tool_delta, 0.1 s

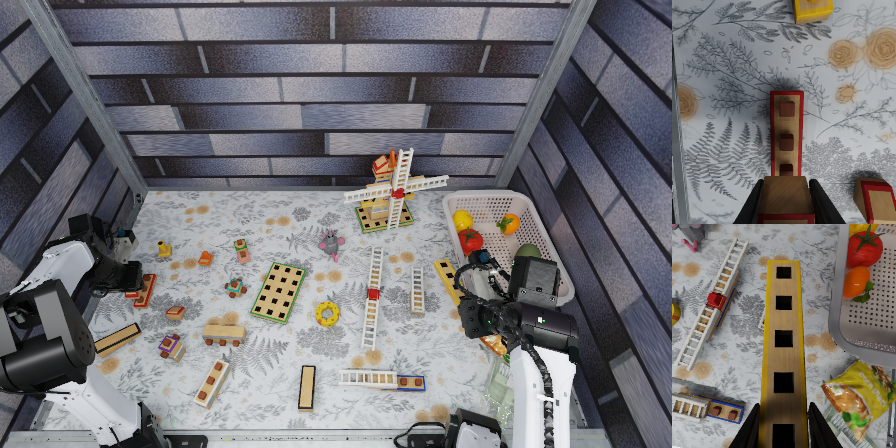R 262 669 337, -12 82 56, 98 1 20, 31. L -501 804 468, -2 97 26, 100 1 5, 31. Camera 874, 0 77 64, 100 0 0

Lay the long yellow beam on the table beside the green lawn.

R498505501498499502469 L497504502498498501469
